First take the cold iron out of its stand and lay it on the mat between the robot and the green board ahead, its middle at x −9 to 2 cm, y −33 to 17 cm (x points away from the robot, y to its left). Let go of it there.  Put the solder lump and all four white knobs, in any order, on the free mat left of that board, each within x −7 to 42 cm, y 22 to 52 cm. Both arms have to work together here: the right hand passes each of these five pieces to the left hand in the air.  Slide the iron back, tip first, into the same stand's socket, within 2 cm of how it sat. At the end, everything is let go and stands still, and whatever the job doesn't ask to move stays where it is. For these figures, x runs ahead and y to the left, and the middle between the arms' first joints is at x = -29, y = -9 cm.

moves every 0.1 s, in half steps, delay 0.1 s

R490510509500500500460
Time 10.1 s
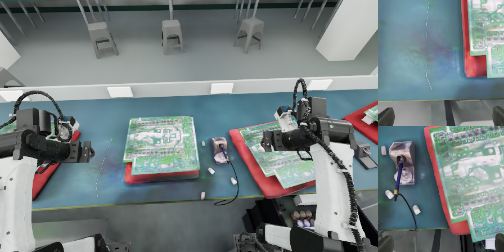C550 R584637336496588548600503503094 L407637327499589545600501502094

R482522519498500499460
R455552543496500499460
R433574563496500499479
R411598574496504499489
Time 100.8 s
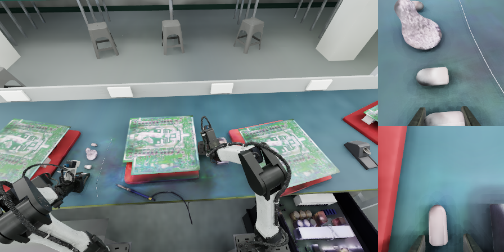C550 R528709382488575565599506511035 L376706340516556581598501479034

R490490505
R493492502
R496496501
R496496501
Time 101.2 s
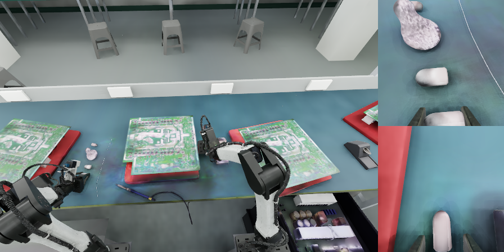C550 R527708382486574566599508512035 L376706340517556581598501479034

R498496499
hold
hold
hold
R501500498498500499465 L500500500498500499524
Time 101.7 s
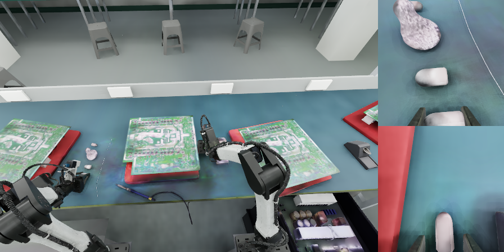C550 R526708383486574566599508513035 L376706340517557581598501479034

R501500498498500499465 L500500500498500499524
R501500498498500499486 L500500500498500499521
R501500498498500499486
R501500498500500500486
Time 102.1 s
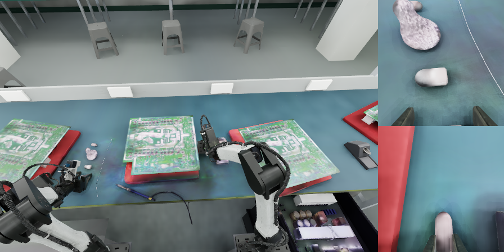C550 R526708383486574565599508513015 L376706340516557581598501479056

hold
R500494494 L499490497
R502488488 L498480493
R503470474 L502456490499502497500
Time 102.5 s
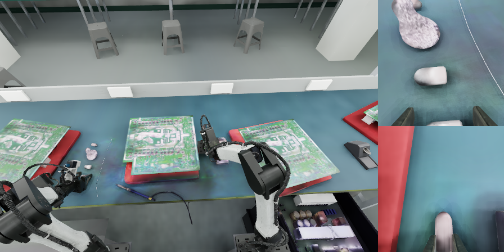C550 R526708382486574565599508513015 L377707340517557580598501479056

R504454459 L505432487499504496500
R505428446 L531412503497510484479
R508412441 L552398521497516473479
R491400443497488501490 L596400539487522453489
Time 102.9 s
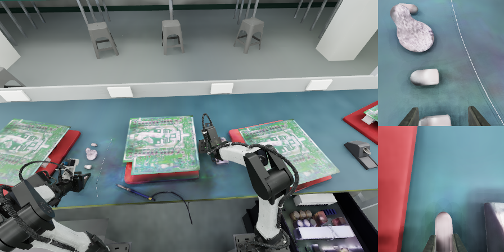C550 R528698379485573566599509512015 L379698340521559578597495477036

R478400443494476498490 L638408548479528435500
R446400442492448499490 L666410541468530425500
R416388444495424502490 L672408530459526419500
R391386431502402507490 L672408511450524420500
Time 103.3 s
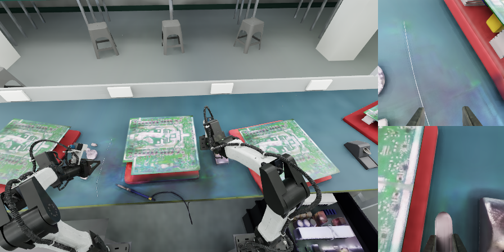C550 R523682375474574562596511527015 L400685350550558565587466463036

R377392417507388511490 L671410498441522421500
R377410400512380515490 L669410480434520425500
R379422392518376519490 L666404471428520429500
R390438386527376527490 L661398456423518436500
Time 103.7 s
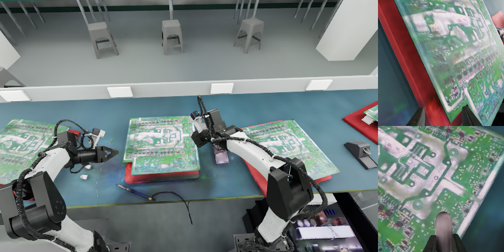C550 R506669367441569542569515571015 L426672352574553541566433466036

R396444382532378535490 L655392448421518442500
R399452387535388538490 L646400442424516451500
R401462392536398541490 L639408444428514457500
R402474413531420537490 L622434457442508466500
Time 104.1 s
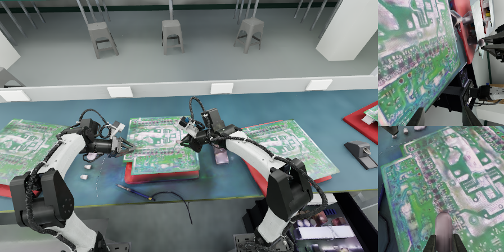C550 R492662354417555513522511597015 L451658346588545515547413484036

R405488434525440530490 L606452472456502475500
R422498457516462521490 L572466488473498482500
R437496475512476515490 L549470501488494487500
R460490488509486512490 L523472502498494489500
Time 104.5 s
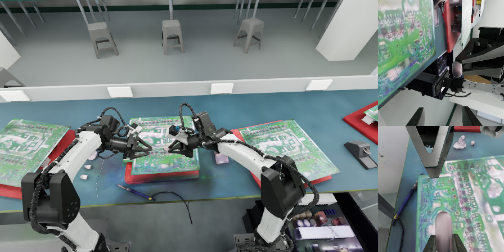C550 R480662346412547498500505600015 L465657343591542503542409502036

R472486494509490512490 L511468500503496491500
R479488494507492509490 L505464498508498490500
R481490493505492508490 L505466493508500490500
R482492491504492508490 L503466491510500491500
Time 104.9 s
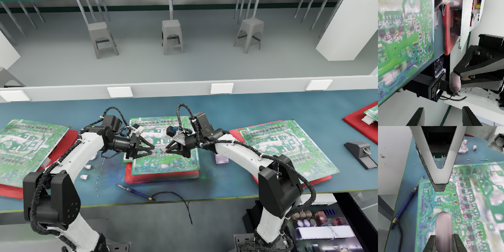C550 R479661347411546498499503600015 L466657345591541505541409505036

R482492491504492508490 L504466489510502491500
R484494492504492506490 L503470491509502493500
R489498494503494503490 L503480497506502496500
R494498498 L502494501
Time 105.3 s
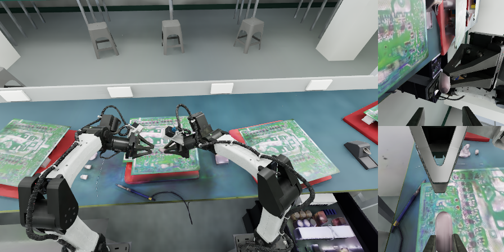C550 R477661346410543496496502600015 L466653343592538506538408502036

hold
hold
hold
hold
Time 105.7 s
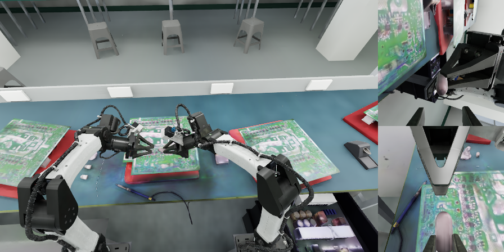C550 R476660346410543495495501600015 L466653343592538506538407502036

hold
L509506505
L516512508501498503500
L524516509
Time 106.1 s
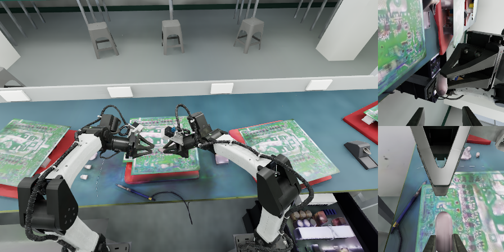C550 R476660346410543495495501600015 L468653343593538506538407500036

L524520509
L521520507497494503500
L516516510499494504500
L512514509499494504500
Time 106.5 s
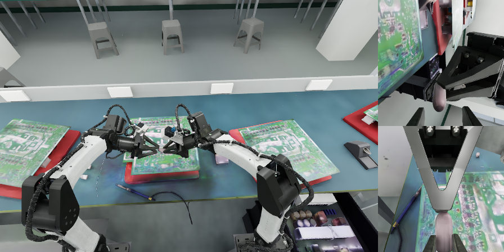C550 R476660346410543495495501600015 L472655344593536504536407501036

L511512506501494504500
L511512504501496504500
L512512502501496504500
L506510502501496504500
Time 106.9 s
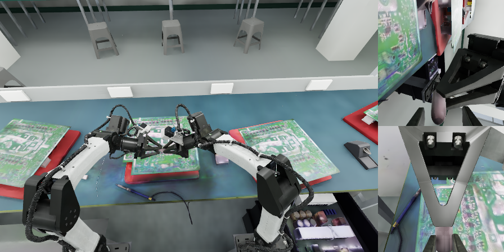C550 R476660346410543495495501600015 L475655344593535504536407500036

L501510503501494504500
L494510504500494506500
L494508504500494506500
L495508502500494506500
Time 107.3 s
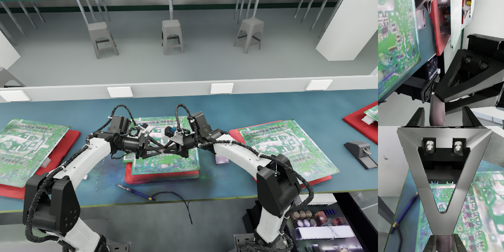C550 R476660346410543495495501600015 L476655344594535504535406501036

L495508502500494506500
L495506502501496504500
L497504503
L497504501
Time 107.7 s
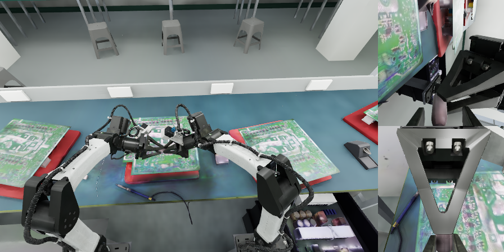C550 R476660346410543495495501600015 L475656344593537505537407501036

hold
hold
hold
hold
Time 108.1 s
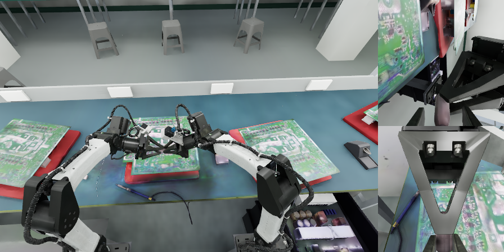C550 R476660346410543495495501600015 L475656344592538506538407501036

hold
L500500500500500500463
L500500500500500500463
L500498500500500500485
L500496500501500498488
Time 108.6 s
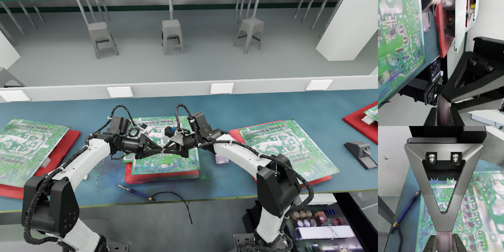C550 R476660346410543495495501600015 L475657344592538506538408502013

L500496500501500498488
L500496500501500498488
L503496499
hold
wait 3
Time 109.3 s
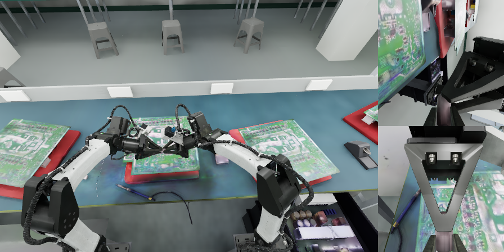C550 R476660346410543495495501600015 L475657344592538506538408502013

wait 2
R502502501500500500520
R500502500500500500520
R500502500500500500516
hold
L500504500
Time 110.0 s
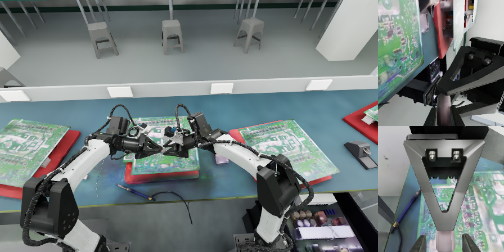C550 R476660346410543495495501600033 L475656344593537507537407501013

L500504500
R510498502 L490506498
R518494502 L477506498
R529492496498504499500 L448508498501500503490
R538488488499504497500 L417510500503498503490
R521504465498512493500 L381516506518490509490
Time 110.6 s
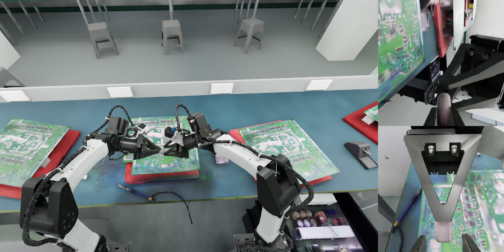C550 R477661345410544494495503600033 L469656344592537508538407500013

R505514444500520489500 L362524510529488513490
R465536421501530485500 L349540507546482521490
R426546411505536485500 L340548502556480529490
R407556417507546486500 L336558488560478539490
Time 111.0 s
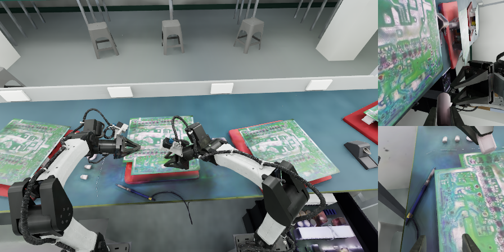C550 R474671330416554497501508600033 L445659347588539528544411487013

R405558434507554486500 L333554484567476550490
R412558455509558488500 L333556474569476561490
R415570469506560489500 L331558467566476571490
R438582495505554491500 L334560455559476579490
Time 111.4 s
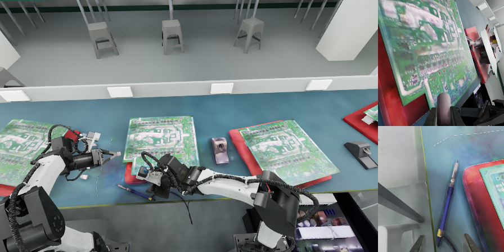C550 R459684311425565509516506598033 L418667342571544555565429472013

R453572513507546498500 L337562445553476583490
R467532537510536508500 L346564431545476588490
R475504546512526515500 L351566423536478594490
R481484542511520517500 L372574430526482586490
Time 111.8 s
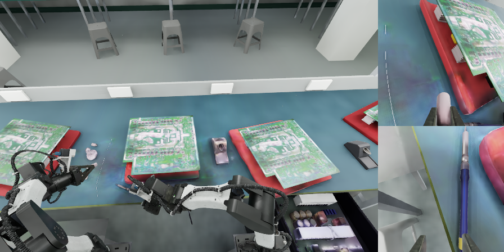C550 R455699308433571518530504595033 L395676330542548577590465473013

R483476536509514516500 L387582442517486576490
R487480529508512513500 L417590470509494557490
R490484526507510511500 L436594489503498539490
R491484524507508509500 L454582503499500525490
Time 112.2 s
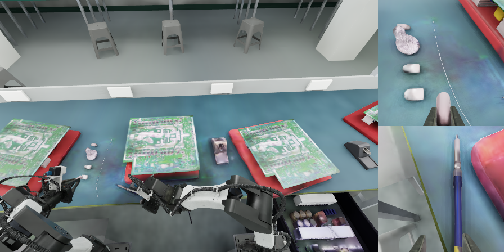C550 R454698309431569521532503595033 L382688324522550584597494478013

R494486523505508508500 L464568504496498516490
R495488519505508508500 L472540501497498514490
R496492516504506506500 L480530497497496509490
R500498511 L488526493494496504490
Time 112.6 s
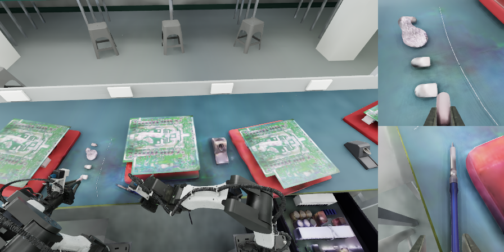C550 R452696311429566525534502594033 L379693325520550585597501477013

R504502506 L493528491491496501490
R506506502 L493528491492496499490
R504508499 L493528489490496498490
R505508498 L495524492492496497490
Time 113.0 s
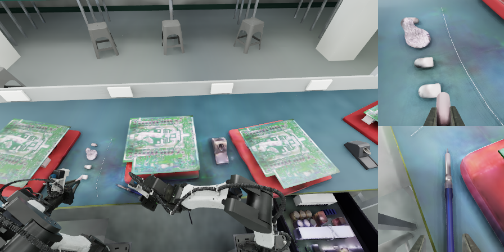C550 R452695312428565526536502593033 L378694325519551584597502477013

R503506497 L498516493494498498490
R503506497 L501510496
L501504498
hold
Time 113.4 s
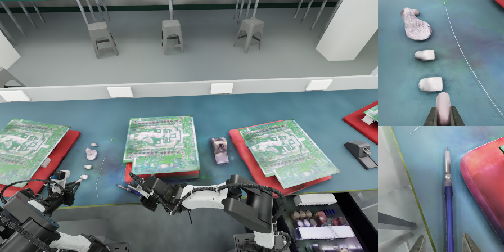C550 R453696312429565526536502593033 L377696324518552583598501478013

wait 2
R490510505 L502508501
R480520510501498503500 L499516502501498498490
R471530515 L499524504
R465520519502498507500 L496522505
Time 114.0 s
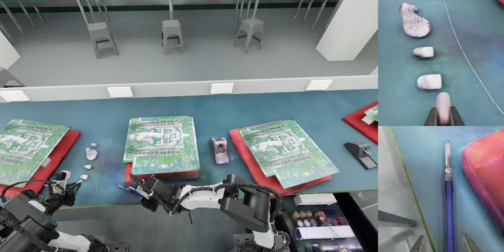C550 R453703312431568525536502593033 L378699324519553583598500478013

R461502520503496510500 L493516508
R455484518503496514500 L492510510
R457472514505494515500 L493506508
R461474509503494514500 L495504507
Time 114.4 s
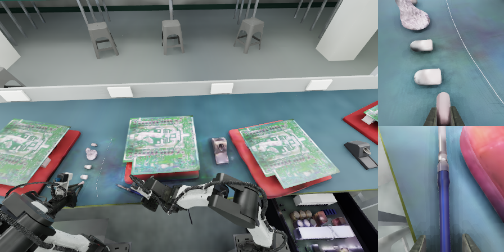C550 R452708315432569526537502593033 L378702324518553583598500478013

R468478507503496510500 L497504508
R469482508503496510500 L500506506
R469484508504496508500 L502506507500500500490
R471488509502496507500 L500506506
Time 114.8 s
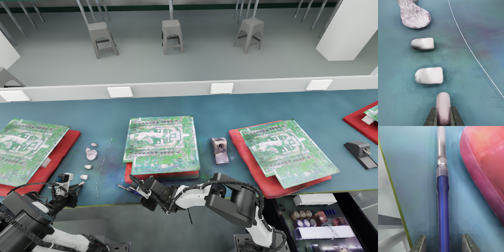C550 R450709315431568526537502593033 L378703324518553583598501479013

R474488508502496507500 L500502506
R479488505 L500500506
R484488503 L500498506
R485488501 L500498506
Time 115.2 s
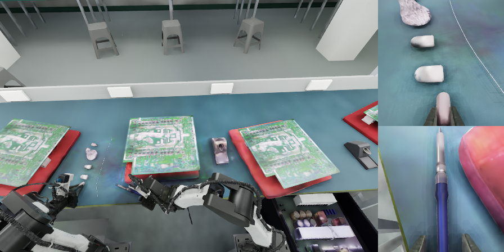C550 R449709316430567527537502593033 L377704324517553583598501479013

R485490501 L500498506
R487490502 L502498505
R489490500 L502500505
R492490497
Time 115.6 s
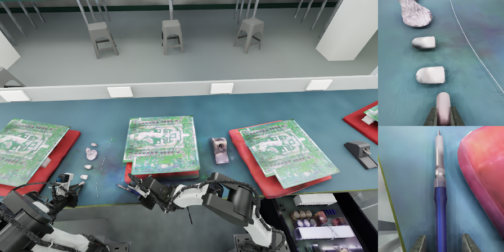C550 R448709317430566527537501593033 L377704325517553583598501479013

R495492496
R497494497
R499496497
R499496497
